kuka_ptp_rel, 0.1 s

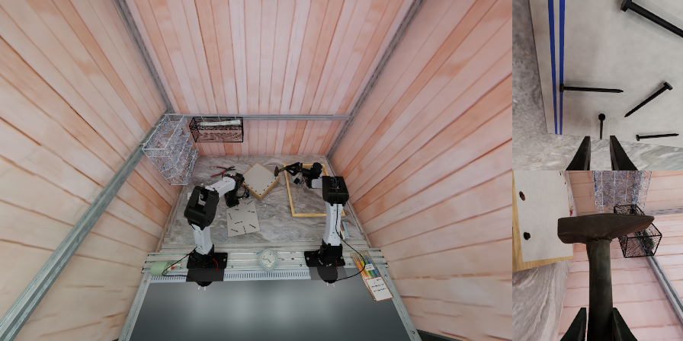R joints -4 137 79 64 -75 -80, 520 -169 127, 31 95 3, 7 -5 100, 21. L joints -21 109 73 -62 -9 44, 297 213 29, -7 20 -98, -92 -40 -2, 17. Camera -114 66 878, 63 -2 -77, -2 -100 1

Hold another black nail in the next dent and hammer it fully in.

R: PTP_REL {A1 0.02, A2 -0.31, A3 0.03, A4 -0.32, A5 0.02, A6 -0.01}
R: GRIP(0.0)
L: PTP_REL {A1 0.02, A2 0.02, A3 -0.08, A4 0.11, A5 0.00, A6 0.02}
L: GRIP(17.6)
